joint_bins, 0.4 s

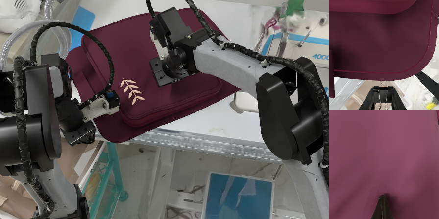R joints 44 131 108 -35 5 9, 418 135 73, 44 29 -85, 56 -83 0, 0. L joints 20 89 41 -38 14 69, 242 296 11, 16 -19 -97, -76 -65 1, 24. Camera -211 28 821, 57 10 -82, 17 -99 0

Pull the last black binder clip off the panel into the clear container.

128 128 128 128 128 128 0 132 126 127 127 127 132 50
